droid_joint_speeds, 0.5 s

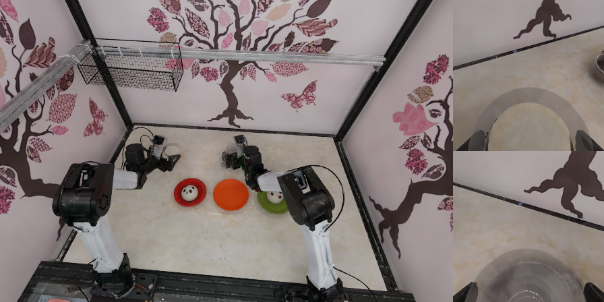R joints 28 128 73 36 0 0, 533 -23 85, 84 44 -32, 46 -89 1, 93. L joints 5 110 49 38 33 11, 487 256 100, 82 -47 -33, -49 -87 1, 78. Camera -83 -21 805, 65 4 -76, 7 -100 1

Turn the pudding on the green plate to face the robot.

[-0.04, -0.71, -0.43, -0.79, 0.01, 0.05, 0.08, -0.68, -0.67, -0.04, -1.13, -1.04, -1.11, 0.27]
